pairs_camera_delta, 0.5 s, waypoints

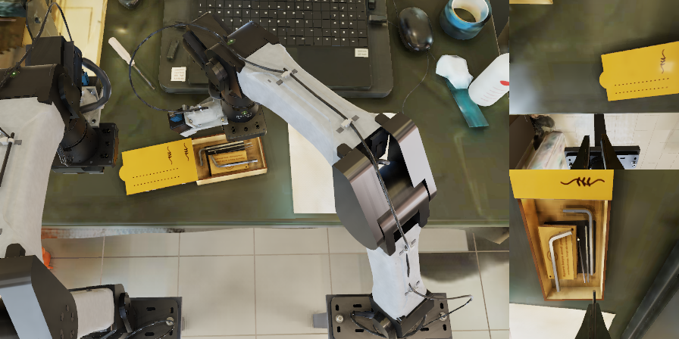R -26 -75 826, -3 28 96, -22 -94 27, 1. L -252 -8 752, -2 32 95, 100 -1 3, 12. Camera 823, 3 -31 -95

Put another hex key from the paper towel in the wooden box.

R: position x=-7 y=+12 z=+17 rotation rx=-2.0 ry=+1.2 rz=+0.1 grip=-1 | L: position x=+0 y=+0 z=+0 rotation rx=+0.1 ry=+0.0 rz=+0.0 grip=-1
